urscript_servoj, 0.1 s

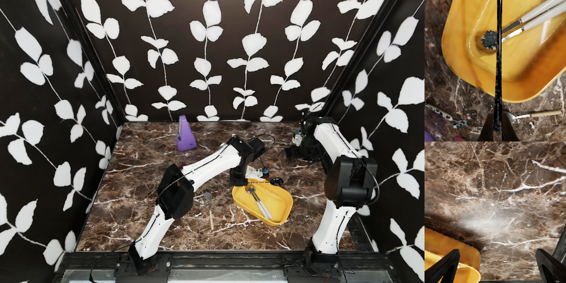R joints -3 114 99 -76 0 -3, 380 -325 124, -1 0 -100, -2 -100 0, 92. L joints -52 128 120 -78 -2 39, 285 -48 123, 6 -5 -100, -100 2 -6, 10. Camera -117 60 877, 63 0 -77, 0 -100 1
servoj([-0.0592, 1.9899, 1.7345, -1.3178, -0.0020, -0.0473]) # right
rq_move(0) # right
servoj([-0.9062, 2.2265, 2.0941, -1.3549, -0.0366, 0.6848]) # left
rq_move(227) # left

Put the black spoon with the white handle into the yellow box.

servoj([-0.9351, 2.3412, 2.2392, -1.3978, -0.0279, 0.8713]) # left
rq_move(255) # left
